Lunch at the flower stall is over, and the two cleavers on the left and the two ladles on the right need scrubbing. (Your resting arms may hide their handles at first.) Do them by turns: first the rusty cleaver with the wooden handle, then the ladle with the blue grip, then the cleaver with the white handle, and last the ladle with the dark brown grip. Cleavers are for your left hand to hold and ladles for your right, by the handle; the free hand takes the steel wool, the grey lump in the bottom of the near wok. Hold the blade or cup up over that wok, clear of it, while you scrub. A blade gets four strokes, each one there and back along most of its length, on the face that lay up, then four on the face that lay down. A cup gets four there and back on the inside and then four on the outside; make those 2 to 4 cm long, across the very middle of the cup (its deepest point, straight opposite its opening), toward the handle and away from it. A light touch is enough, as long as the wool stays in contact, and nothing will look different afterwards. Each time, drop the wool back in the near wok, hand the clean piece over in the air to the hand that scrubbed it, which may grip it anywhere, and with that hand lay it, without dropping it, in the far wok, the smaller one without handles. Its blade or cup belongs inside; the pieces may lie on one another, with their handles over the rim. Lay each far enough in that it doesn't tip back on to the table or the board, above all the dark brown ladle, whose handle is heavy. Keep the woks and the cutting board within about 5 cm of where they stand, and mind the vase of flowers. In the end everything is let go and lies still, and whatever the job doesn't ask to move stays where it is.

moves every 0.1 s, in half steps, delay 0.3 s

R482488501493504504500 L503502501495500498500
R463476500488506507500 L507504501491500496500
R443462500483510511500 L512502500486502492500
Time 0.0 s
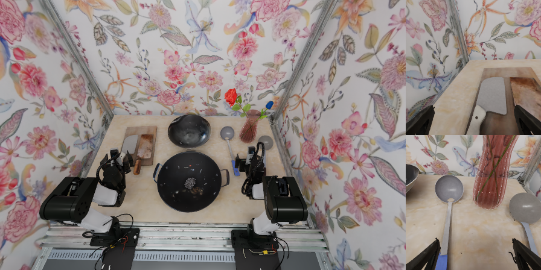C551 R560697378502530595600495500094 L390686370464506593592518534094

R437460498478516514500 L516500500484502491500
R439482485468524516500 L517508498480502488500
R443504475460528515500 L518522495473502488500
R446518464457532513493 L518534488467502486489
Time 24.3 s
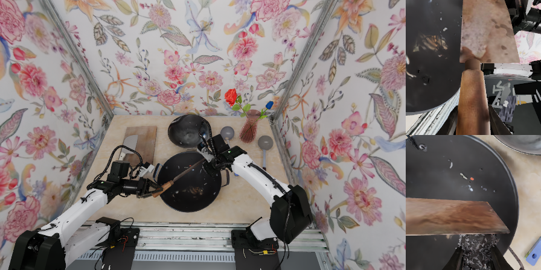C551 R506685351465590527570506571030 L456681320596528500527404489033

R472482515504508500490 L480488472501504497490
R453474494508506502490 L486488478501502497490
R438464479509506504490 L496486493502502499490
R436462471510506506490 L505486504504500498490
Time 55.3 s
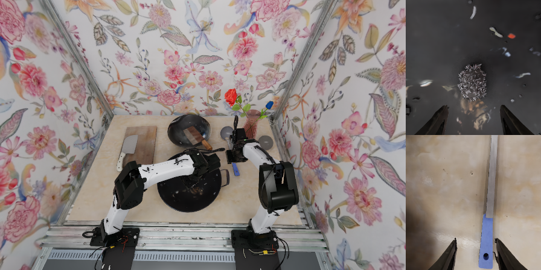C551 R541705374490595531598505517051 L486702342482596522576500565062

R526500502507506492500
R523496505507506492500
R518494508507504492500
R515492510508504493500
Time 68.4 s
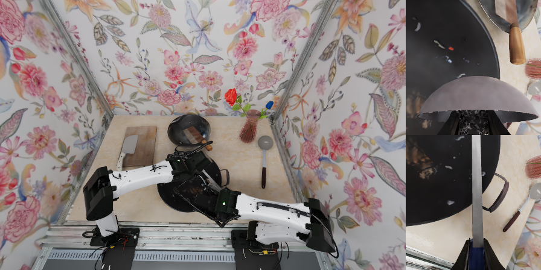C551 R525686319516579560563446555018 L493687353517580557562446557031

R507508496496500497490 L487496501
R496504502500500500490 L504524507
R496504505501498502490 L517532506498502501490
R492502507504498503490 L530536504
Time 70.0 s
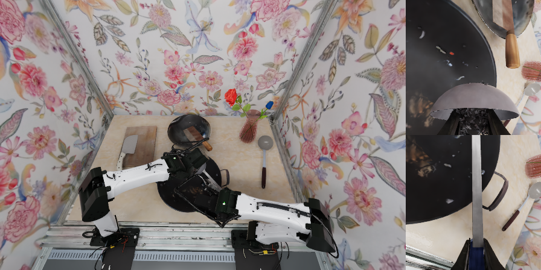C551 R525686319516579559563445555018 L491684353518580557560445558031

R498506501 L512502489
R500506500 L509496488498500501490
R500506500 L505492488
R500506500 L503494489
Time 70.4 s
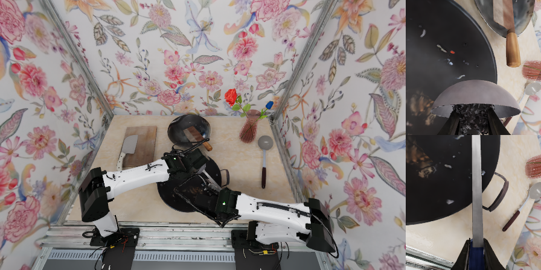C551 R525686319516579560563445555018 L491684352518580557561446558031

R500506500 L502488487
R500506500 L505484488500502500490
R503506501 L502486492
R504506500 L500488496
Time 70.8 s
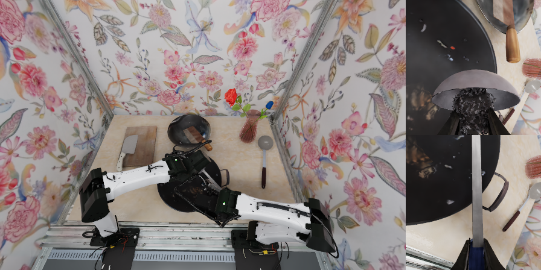C551 R525686319516579560563446555018 L493683350518580557561446558031

R504504500 L496488497
R504502500 L497488499
L497488499
L499488498
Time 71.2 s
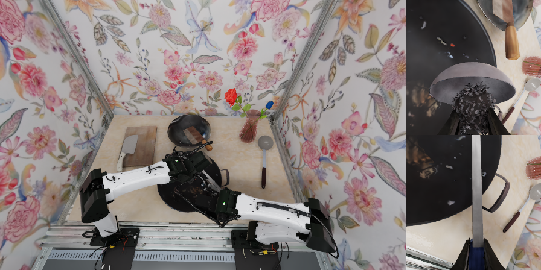C551 R525687319516579560563445556018 L493682349518580557561446557031

L499488498
L499488498
L500488500
L500492500
L500496500
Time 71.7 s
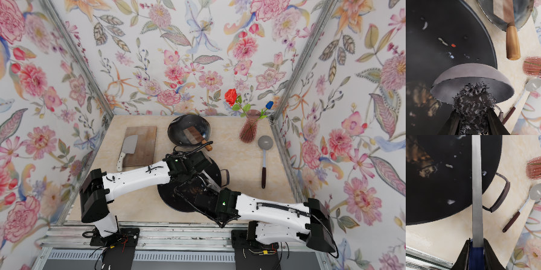C551 R525687319516579560562445556018 L493682349518581556562446558031

hold
hold
hold
R498504508503500496490 L496482484494510497490
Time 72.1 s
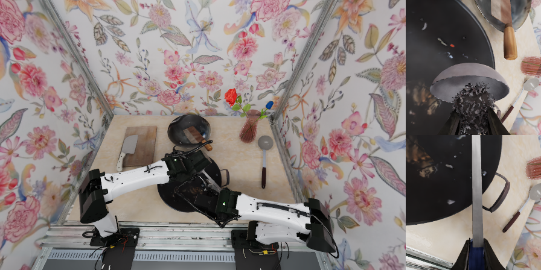C551 R525687319516579560562445556018 L493681349518580557561446557031

R497506515506498494490 L489462467486520492490
R498508522513494491490 L476446461479532487490
R497508524520490487490 L464442460472542486490
R497506524526486486490 L450456471468546488490
R497502524529484486490 L444472474464552493490
R495500521534480488490 L447480474464556493490
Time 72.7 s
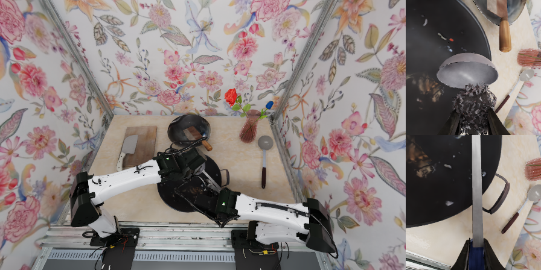C551 R525688320517577562560443555018 L491673345527581552562444555031

R495496519536480491490 L450480475465558490490
R494490517529484495490 L471488473472548490490
R491486516530484500490 L476492472474548489490
R488486516530484500490 L479494475474546489490
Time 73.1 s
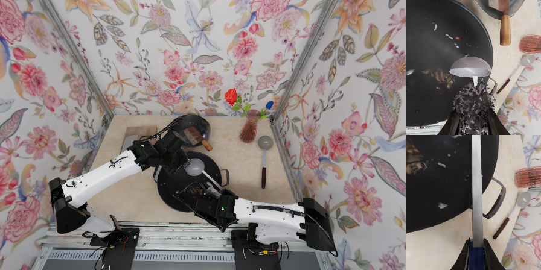C551 R527691322517568571550432553018 L479665346540585534568448552031

R488490511530484500490 L477494483474544487490
R486490512529484502490 L479504491475540488490
R485488510525484504490 L489518488475540491490
R485488510524486507490 L495520487475536491490
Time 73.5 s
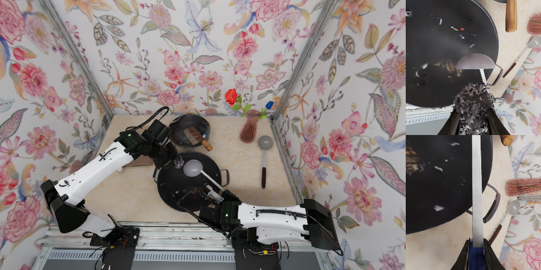C551 R527692323512559580544425548018 L472661345548586518574450545031

R482486510523488505490 L497516490476532490490
R482486508519490505490 L500512491481524490490
R482486508519490505490 L499514494481524490490
R482486508520488507490 L499516494479526491490
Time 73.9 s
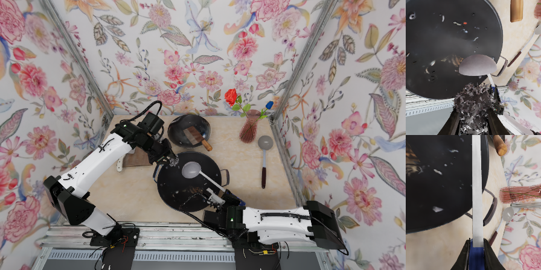C551 R528692324506551586540420544018 L468661346552586504578451538031

R482488510521488509490 L497518499478524489490
R483486507516492507490 L500518496482520492490
R482484505511496508490 L504516491484514493490
R482484505508498507490 L509510491489510492490
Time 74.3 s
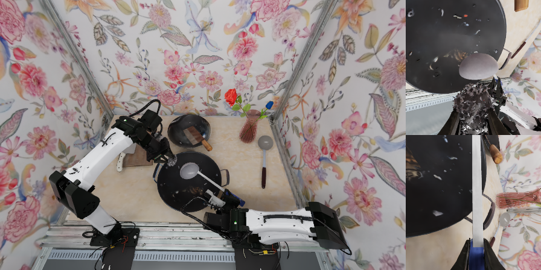C551 R527693325500544590538417541018 L466661346554584493581451533031

R486486503507498505490 L511508494491506491490
R488488502507500505490 L510510497492504493490
R490490503505500504490 L511510499490504494490
R494494501 L507512501491502496490
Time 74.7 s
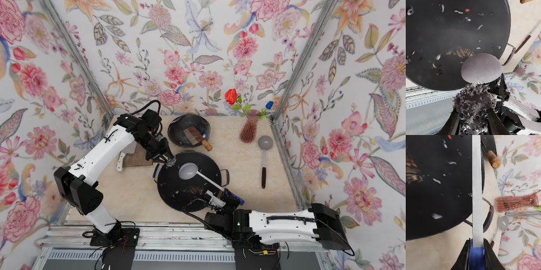C551 R526692325498542591539417539018 L466662345554584489582452531031

R496494502 L504510500492502498490
hold
hold
hold
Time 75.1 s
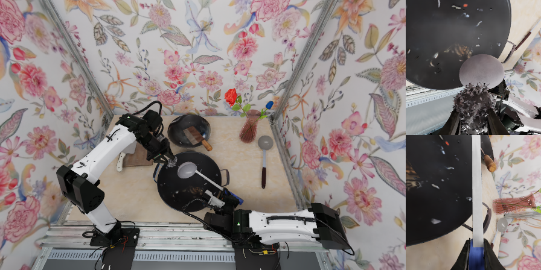C551 R525691325496539592540416537018 L467663345555582485582451531031

hold
hold
hold
L507520521
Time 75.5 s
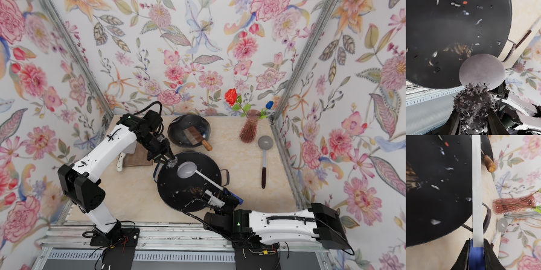C551 R525691325496539592541417537018 L467663345556581483581451531030

L514542542504500498490
L522560561
L521554555505500497490
L525558550
L531560547
L528556542
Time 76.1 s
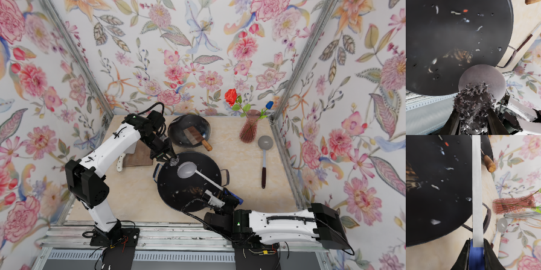C551 R525691325496539592540416537018 L469669350555581483581451532030

L528558530502498499490
L529550519
L529534502
L527520492
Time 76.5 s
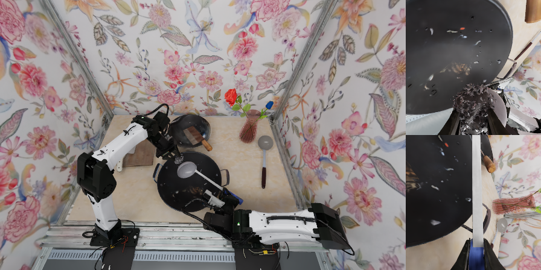C551 R524691325496539592541417537018 L472677357556581484581450531030

L524512478
L519504469498500501490
R504502500501500497490 L498490460496500502490
R509502500500502496490 L482472455497500499490
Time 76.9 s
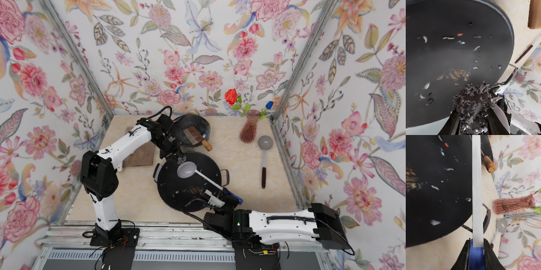C551 R524691325496539592541417537018 L475681358556581485581450531030

R509502500 L478466460
R511502499502502495490 L480468463
R504504498500500500490 L503486485501500497490
R497506499499500503490 L523504504501500497490
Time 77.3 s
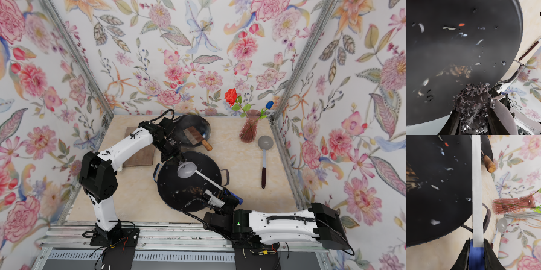C551 R524690325496539592541417537018 L475682354556581483581451531030

R495506498497498504490 L537516509
R493508499 L548524512497498499490
R492508498 L551524506497500499490
R494510497 L546520497498500501490
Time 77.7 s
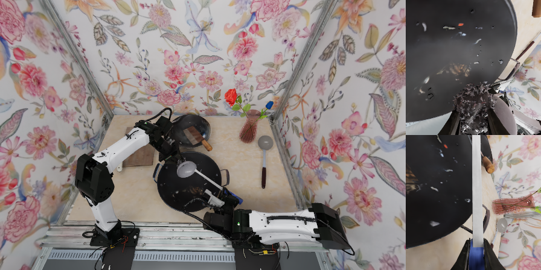C551 R524690325496539592541417537018 L475680354557581485580449531030

R504508498497500499490 L514498488498502501490
R511508499500502496490 L488480482
R513506499 L471472473
R516506500501502493490 L460466465495502498490
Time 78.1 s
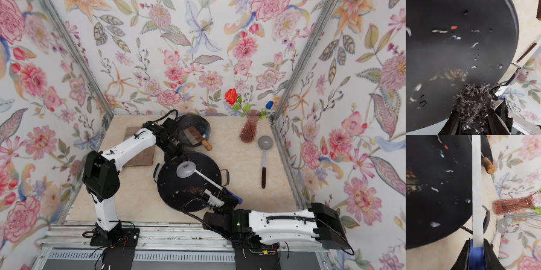C551 R524690325496539592541417537018 L480684355556581483581450531030

R515504498 L462460459498502496490
R513506499 L469462456
R504506500500502500490 L499482478500502496490
R495506498498500505490 L524498503502500495490
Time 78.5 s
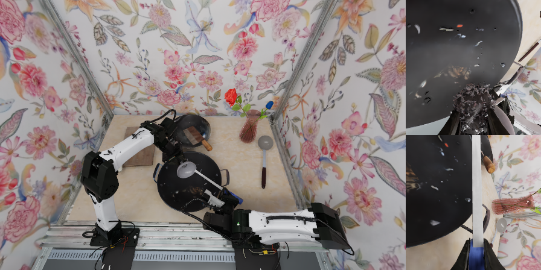C551 R524690325497539592540416537018 L476682354555581483581452532030

R492506498 L541512512
R490506499498498508490 L553520517499500498490
R490506499498498508490 L556522506
R492506498497498506490 L548518496497502499490
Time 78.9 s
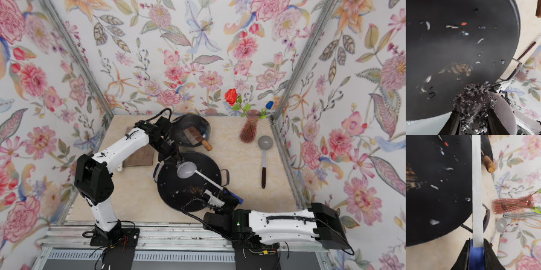C551 R524690325497539592540416537018 L474680354556581484581450532030

R504510498497500499490 L514498488
R511508499499502494490 L485482481497502499490
R513508499499502494490 L470474471
R515506498501502493490 L461470462495502498490
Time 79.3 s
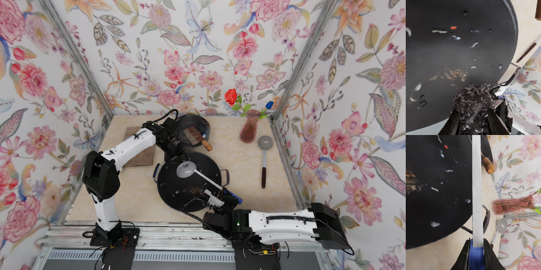C551 R524690326496539592541417537018 L480683355556581484581450531030

R513504499 L461464458
R512504500 L469462456498502496490
R502504499501502502490 L500480479500502496490
R495506498498500505490 L523498501502502495490
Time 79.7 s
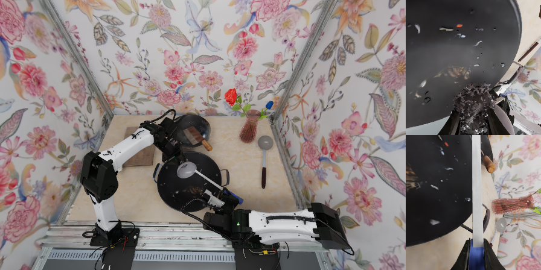C551 R525690325497539592539416537018 L476682354555581483581451532031

R492506498497498506490 L540512510500500496490
R490504499498498508490 L552520515
R490506499497498506490 L556522506499500498490
R492510498496498505490 L549518498497502499490
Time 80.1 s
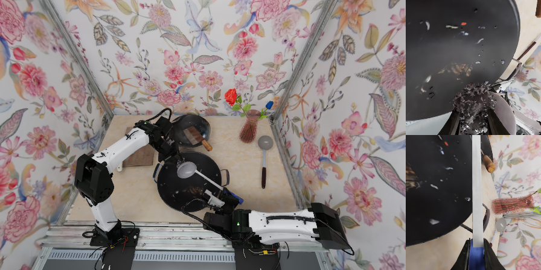C551 R525690325497539592540416537018 L474680354556581484581450532030

R501508497497500499490 L515496490
R508508498500500496490 L488478482497502499490
R512506498 L470472471
R515504498500502496490 L461466462495502498490
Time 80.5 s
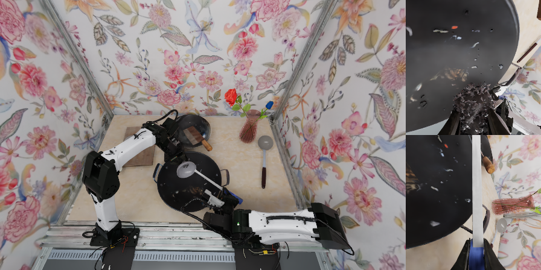C551 R524690325496539592541416537018 L480684355556581483581451531031

R513506499 L462460459498502496490
R512506500 L469462456
R502506499501502502490 L500482479500502496490
R493506499498500505490 L523498501502500495490
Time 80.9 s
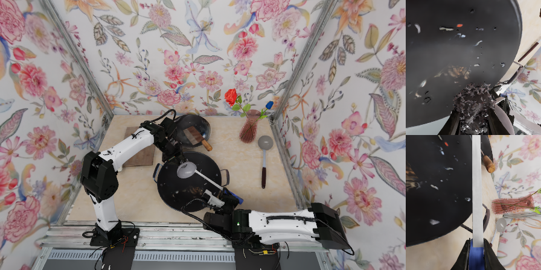C551 R525690325497539592539416537018 L475681354556581483581451532031

R490506499497498506490 L540512510
R489504497499498510490 L552520515499500498490
R489506497498498508490 L554522507
R492508498496498505490 L549518498497502499490
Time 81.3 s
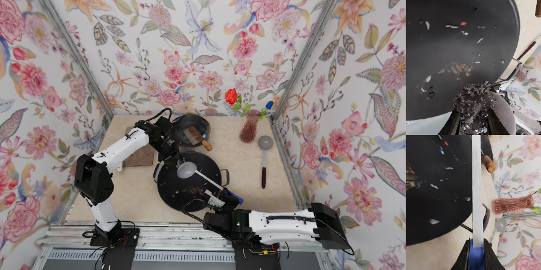C551 R525690325497539592540416537018 L474680354556581485581450532030

R501508497498500501490 L514498488
R510508497498500496490 L485482481497502499490
R512506498500502496490 L470474471
R513506499 L461468462495502498490
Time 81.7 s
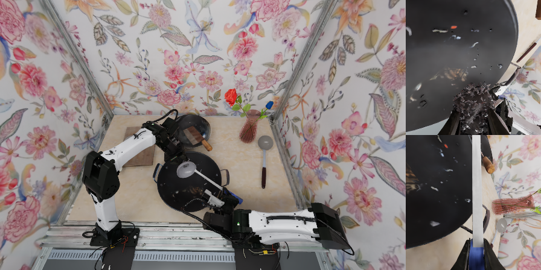C551 R524690325496539592541417537018 L480683355556581483581450531031

R512506500 L461462458
R509504500 L469462456498502496490
R504506498 L491482480501502497490
R499508498498500501490 L505498502502502499490
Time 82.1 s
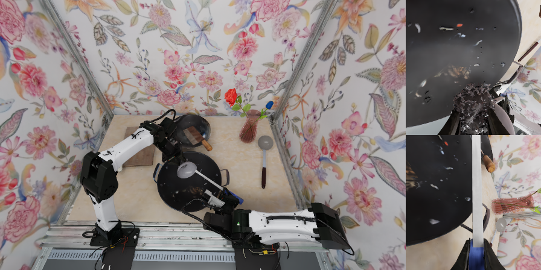C551 R525690325497539592540416537018 L475681354556581483581451532031

R496506497 L514508513
R496504497 L504506520
R496504497 L494504522
R497502499 L486500519
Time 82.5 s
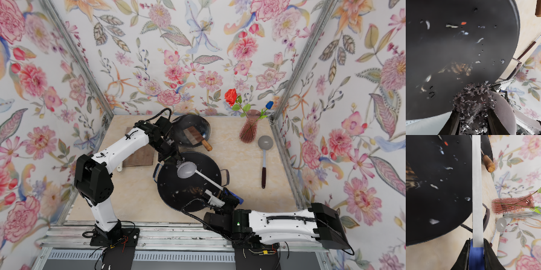C551 R525690325497539592540416537018 L474680354556581484581450532030

L482496517
R497502499 L488498511
R497504499 L491498505
R497504499 L491498505
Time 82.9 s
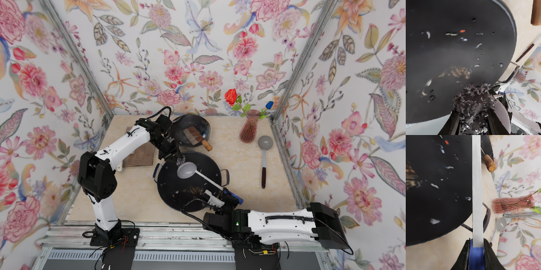C551 R525691325498540592539416537018 L473680357556581484581450532030

R499504498 L488496507
L487494509
R499504498 L491498505
R499504498
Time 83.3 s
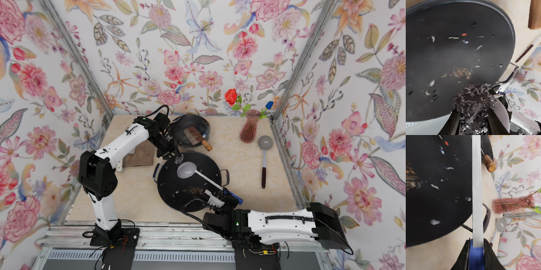C551 R524691325497539592540416537018 L471679359556581484581450531030

L500502496
L501502497
hold
hold
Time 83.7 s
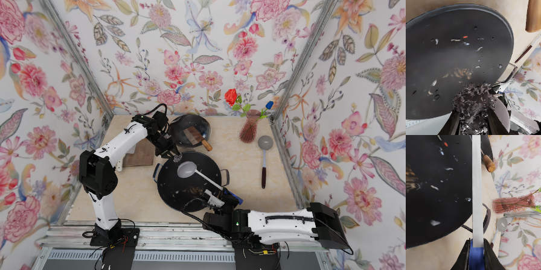C551 R524691325497539592541417537018 L469678360556581484581450531030

hold
hold
hold
hold
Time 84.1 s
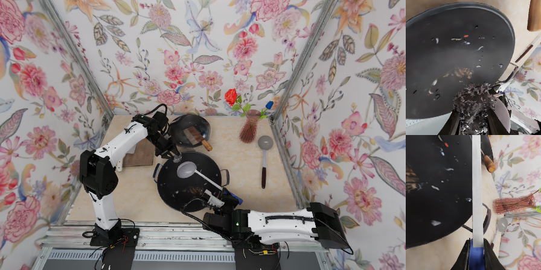C551 R524691325497540592541417537018 L469678360556581484581450531030

R513490502497502506490 L502518495505498509490
R524480503496508514490 L502534492510498518490
R533470514490514519490 L510556481518498529490
R536464524487520521490 L516564471526496538490
R531462535481524524490 L522558470535494542490
R520462541479522523490 L525548479542492543490
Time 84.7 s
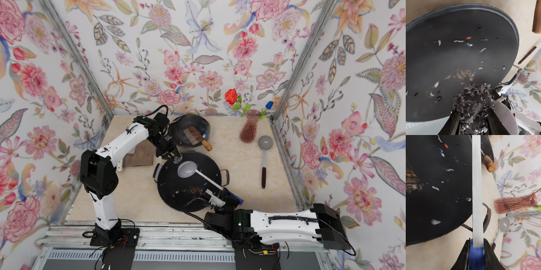C551 R526689326496541591547420538018 L470684358551584483584455530030

R514468550475520525490 L524548489545488544490
R505474554473516526490 L524552494543486545490
R493476561473512531490 L522554495541486546490
R482478562475508534490 L523560496539484547490
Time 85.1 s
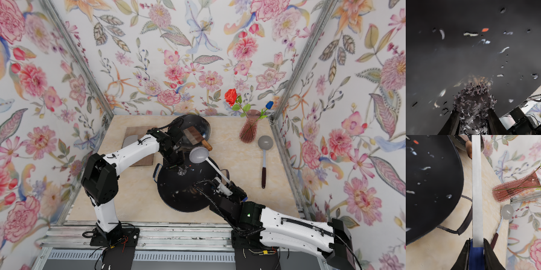C551 R533684331505548587563431534018 L476694349533594490593469522030

R472476566477506538490 L517570498532484546490
R467474568481504540490 L512572500528484542490
R462472571485504543490 L503548514523484526490
R460474572485504543490 L497526524521486513490
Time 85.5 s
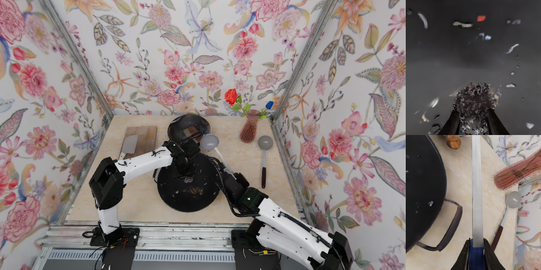C551 R537682341512562578577444532018 L483702344513599505598487517030

R456472570487506543490 L492508527519488505490
R455472571487508543490 L492504523515490503490
R454476569489508543490 L489504517512492505534
R455480568488510541490 L488504511510494506534
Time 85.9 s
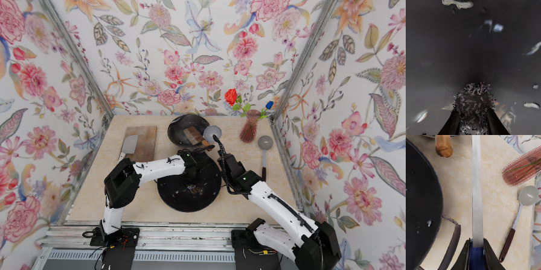C551 R535682351508573568587461532018 L485711342500599511598498518031

R455482564487510539490 L487496509508494507527
R454482562486512537490 L488486507508494507500
R454484557487512535490 L488464500507496505500
R455486555486512533490 L493442495506496503500
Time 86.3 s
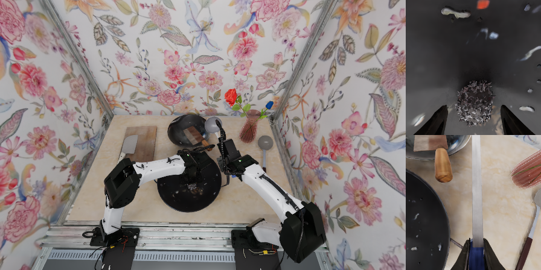C551 R530680362500579561594479527018 L485711343500599513598497520063

R452488549486514533490 L493430499518502504500
R450488546487514530490 L491422505530510504500
R448490542487516530490 L486422512541516507500
R446490539488516527490 L483426523549522510500
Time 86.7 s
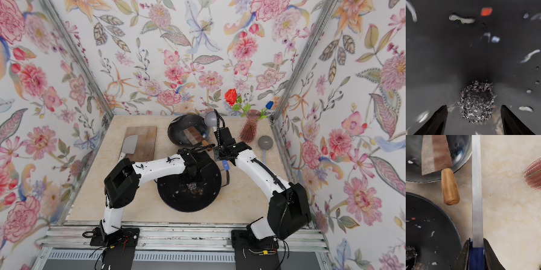C551 R523680371493583555598495519018 L485708344498599515598499521063

R447492536488518527490 L477440533552524512500
R442494532488516525490 L477448540555524513500
R439496529488516525490 L483448548559526511494
R438496528488516525490 L489444554559526508494
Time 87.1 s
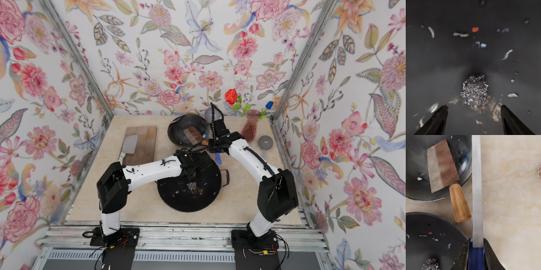C551 R516680380489586550599509507018 L484699344497595532599499511063

R439496527488516523490 L493442558561528507493
R441498526489516522490 L496438559563528506500
R443500525488516520490 L499438560563528506495
R446502523490516519490 L501434559565528505500
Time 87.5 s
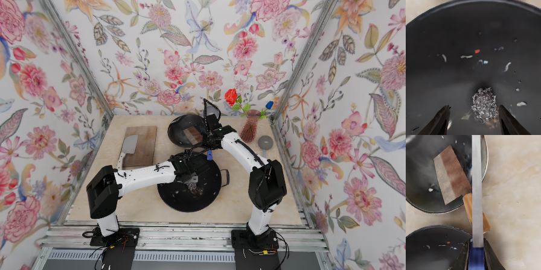C551 R508681384485587547598518498018 L481696348497587550600504499057

R447504520489516517490 L503432560565528505500
R451506518489514517490 L504428557565526505500
R466502512493508513490 L507432546550518500500
R469502510493508513490 L506430545550516500500
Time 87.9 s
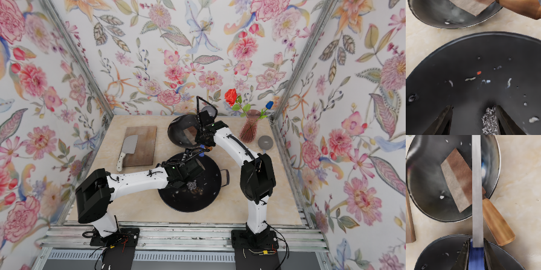C551 R500682388482588544596526486018 L479693354502572569598511485052

R471502509494506510490 L503428542548514501500
R468498513496506509490 L499436535544512501500
R469502510496504509490 L500434532544512501500
R474502507495502507490 L500434530543510499500
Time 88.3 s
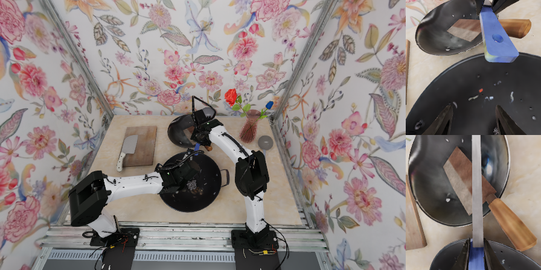C551 R495683390480588543592531478018 L480690359510558581595520475052

R477502508495502507490 L498434526541510500500
R480500509497500506490 L499436523537508498500
R479502507497500506490 L498436522539508497500
R478504505497500506490 L495438521542510497500
